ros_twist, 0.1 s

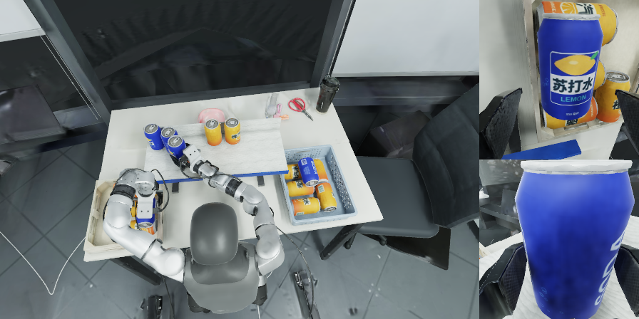R 442 149 220, 73 69 -3, 69 -73 0, 66. L 253 273 157, -3 28 -96, -4 96 28, 80. Camera -177 -47 1070, 55 -3 -84, -9 -100 -2

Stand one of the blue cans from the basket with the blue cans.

right_twist: {linear: {x: 0.010, y: 0.000, z: -0.043}, angular: {x: -0.03, y: 0.03, z: 0.02}}
right_gripper: {position: 0.044}
left_twist: {linear: {x: 0.008, y: 0.034, z: -0.153}, angular: {x: 0.31, y: 0.01, z: 0.05}}
left_gripper: {position: 0.081}
